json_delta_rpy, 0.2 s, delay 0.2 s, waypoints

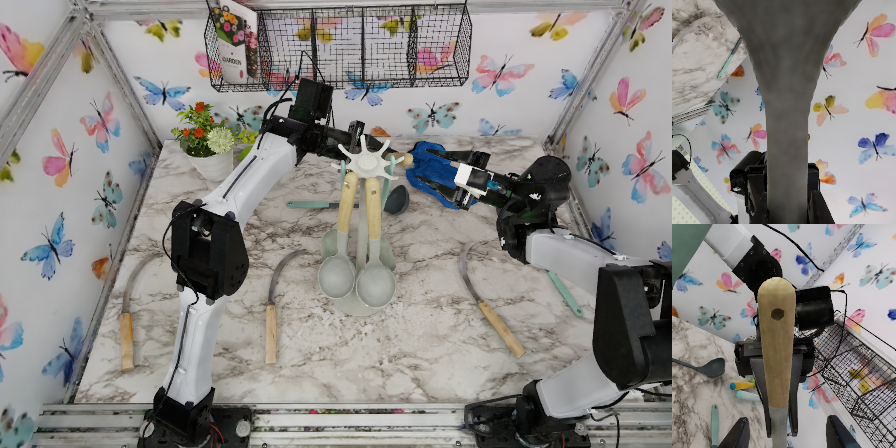R 375 -122 309, 35 93 12, 69 -35 64, 44. L 443 -65 256, -7 -95 -32, 71 -27 65, 19. Camera -106 31 835, 56 1 -83, 0 -100 -2

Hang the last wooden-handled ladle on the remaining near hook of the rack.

{"right": {"position": {"x": -0.7, "y": 0.0, "z": 0.4}, "rotation": {"roll": 0.2, "pitch": 0.3, "yaw": -0.2}, "grip": 0.49}, "left": {"position": {"x": 0.1, "y": -0.8, "z": 4.8}, "rotation": {"roll": -0.3, "pitch": -0.6, "yaw": -0.2}, "grip": 0.00}}
